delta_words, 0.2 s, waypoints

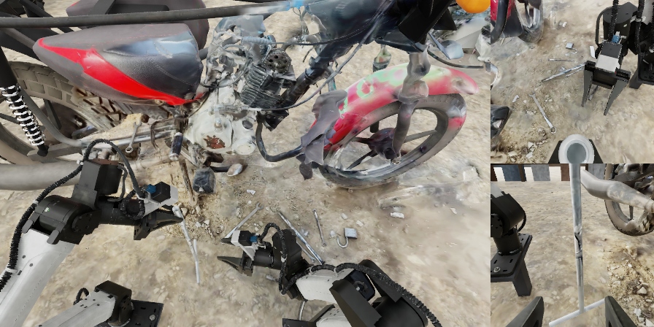R -40 713 283, -97 13 21, 21 -2 98, 47. L -145 550 297, 83 53 20, 19 8 -98, 15. Camera 1040, 2 76 65, 100 -3 0

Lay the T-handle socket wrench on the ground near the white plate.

R right 0 open 1 L right 14 near 3 tipnear 3 cw 2 close 15
